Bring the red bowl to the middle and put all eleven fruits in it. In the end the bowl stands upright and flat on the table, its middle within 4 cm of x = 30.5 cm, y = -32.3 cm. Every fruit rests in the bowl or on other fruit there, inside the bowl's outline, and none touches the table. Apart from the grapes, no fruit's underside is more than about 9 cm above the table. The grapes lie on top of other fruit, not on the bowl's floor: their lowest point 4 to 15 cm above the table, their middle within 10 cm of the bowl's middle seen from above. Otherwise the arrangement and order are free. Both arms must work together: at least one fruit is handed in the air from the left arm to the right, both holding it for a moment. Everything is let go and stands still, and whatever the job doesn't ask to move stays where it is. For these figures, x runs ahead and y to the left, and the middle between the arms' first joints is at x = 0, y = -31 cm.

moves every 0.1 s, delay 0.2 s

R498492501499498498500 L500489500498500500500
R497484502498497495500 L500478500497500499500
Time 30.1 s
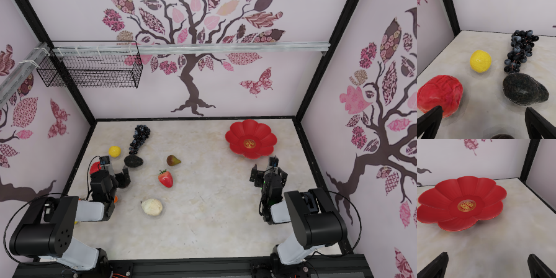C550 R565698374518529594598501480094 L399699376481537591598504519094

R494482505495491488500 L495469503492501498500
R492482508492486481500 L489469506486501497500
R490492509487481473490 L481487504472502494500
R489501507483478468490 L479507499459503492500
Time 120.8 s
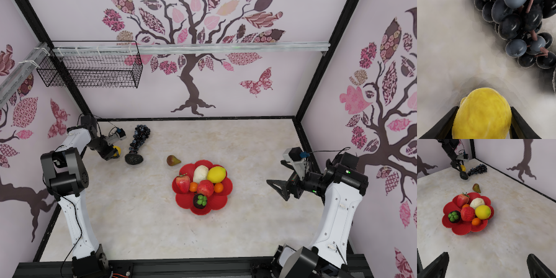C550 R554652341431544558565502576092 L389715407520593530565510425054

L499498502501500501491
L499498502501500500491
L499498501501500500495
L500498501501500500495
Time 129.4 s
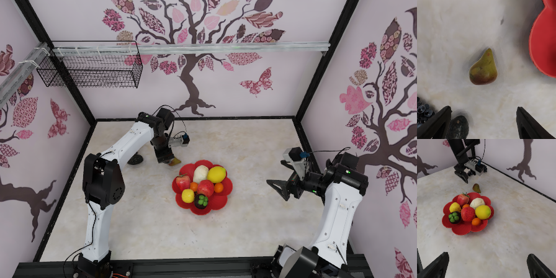C550 R554652341431544558565502576092 L457696388506599515531512406074

L505508504
L504508502
L503508500
L502506499
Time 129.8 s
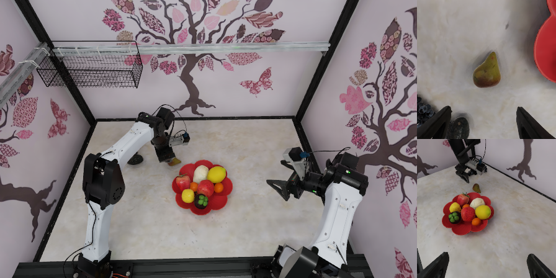C550 R554652341431544558565502576092 L457696390507598517534514407074

L502503498
L501500498
hold
hold
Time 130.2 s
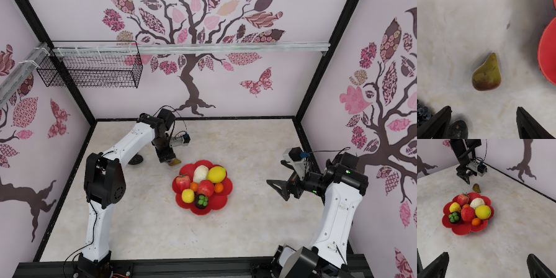C550 R554652341431544558565502576092 L458698390507598516534513407074

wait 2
L503507502501501500500
L505515504
L507525506501502500500
L508532509
L508534510
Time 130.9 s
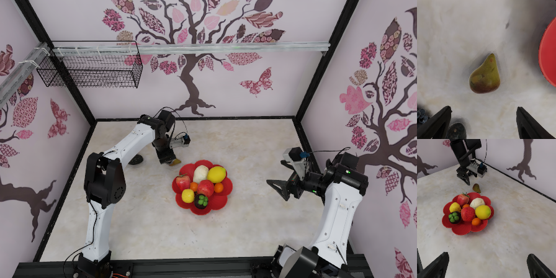C550 R554652341431544558565502576092 L458701390507598516534512407074

L508531510
L507524510503501499500
L506518509503501499500
L505511507503501499495
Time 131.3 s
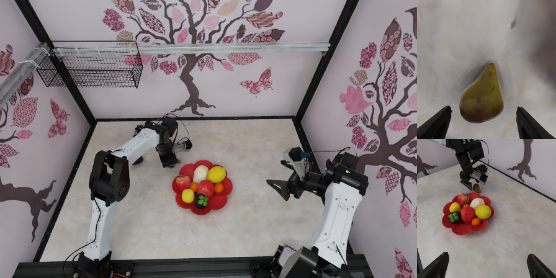C550 R554652341431544558565502576092 L459711391507599515534512407074

L505506505502501499495
L504503503502501500491
L503502502501501500491
L503502501500501500491
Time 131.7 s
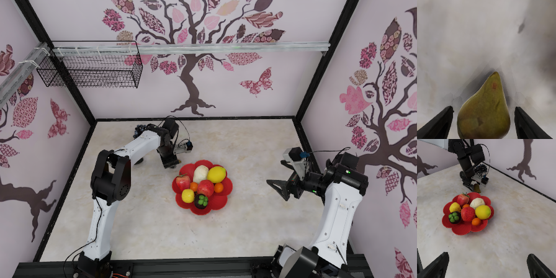C550 R554652341431544558565502576092 L459714393508598517534513407068

L502502500500501500491
L502502500500501500491
L502500501501501500491
L501500500500501500491
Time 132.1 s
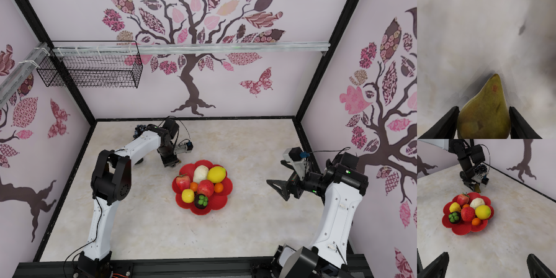C550 R554652341431544558565502576092 L460715393508598517534513407055

L500500500500500500491
L500500500500500500491
L500500500500500500491
L500500500500500500495
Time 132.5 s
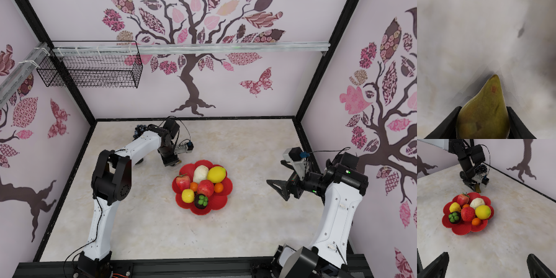C550 R554652341431544558565502576092 L460715393508598517533514407048

L500500500500500500495
L500500500500500500495
L500500500500500500506
hold
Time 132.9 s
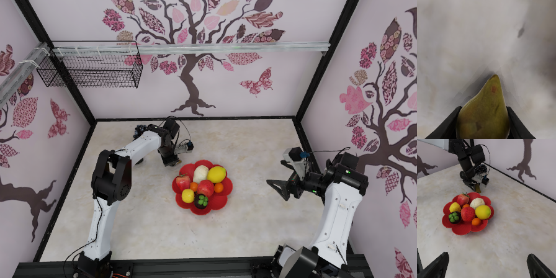C550 R554652341431544558565502576092 L460715393508598517533514407048

hold
L499488499
L499477498
L501456493
L505436489
L523431475497494499500
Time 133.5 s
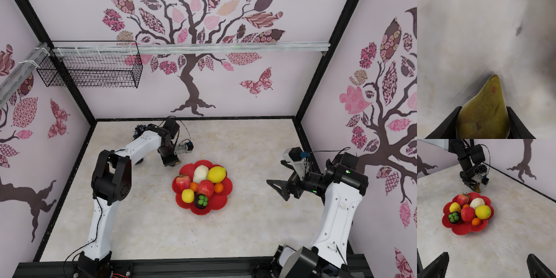C550 R554652341431544558565502576092 L460714393508598516533513407048

L539431460494489499500
L549447450492485499500
L547469444489483500500
L523504458489485502500
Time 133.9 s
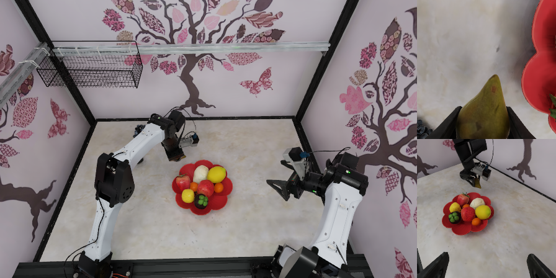C550 R554652341431544558565502576092 L467700390509598516535512407048

L504528476491487503500
L491535492494489503500
L490528502498492501500
L495511507502494499500
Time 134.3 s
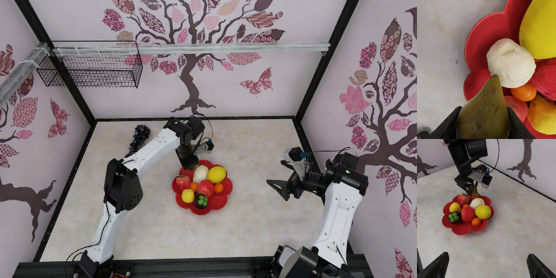C550 R554652341431544558565502576092 L482698374507600507543503410048

L497502507503496499500
L497496507503497499500
L496494506502497499500
L495494504502497500500
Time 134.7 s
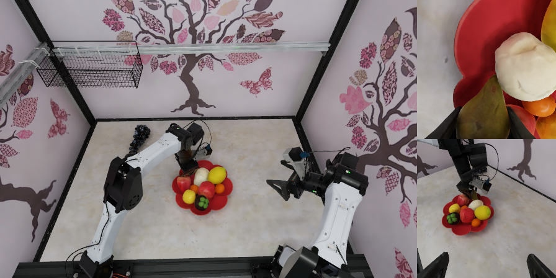C550 R554652341431544558565502576092 L481704374506600505546502411048

L495494504501497500500
L495495503
L495495503
L496495502
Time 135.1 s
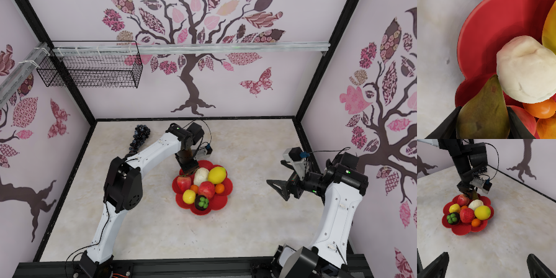C550 R554652341431544558565502576092 L481704375507600506547502412048

L498495501
L499495500
L500495500
L500495500
